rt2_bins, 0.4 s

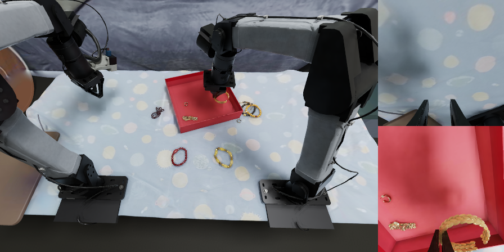R 324 -77 80, 4 3 -100, -1 -100 -3, 5. L 291 338 120, -3 0 -100, -57 -82 1, 29. Camera -80 9 548, 50 1 -87, 2 -100 0

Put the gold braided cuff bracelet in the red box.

0 127 127 114 127 128 129 255 128 128 128 128 128 128 172
